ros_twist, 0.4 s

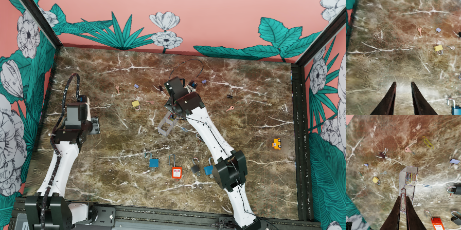R 438 -3 124, 25 18 -95, -43 -86 -28, 9. L 353 324 127, 48 3 -88, 15 -99 5, 29. Camera 61 -17 1226, 30 2 -95, 8 -100 0

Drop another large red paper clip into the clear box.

right_twist: {linear: {x: 0.000, y: -0.001, z: 0.002}, angular: {x: -0.01, y: 0.00, z: 0.00}}
right_gripper: {position: 0.032}
left_twist: {linear: {x: 0.000, y: 0.000, z: 0.000}, angular: {x: 0.00, y: 0.00, z: 0.00}}
left_gripper: {position: 0.030}
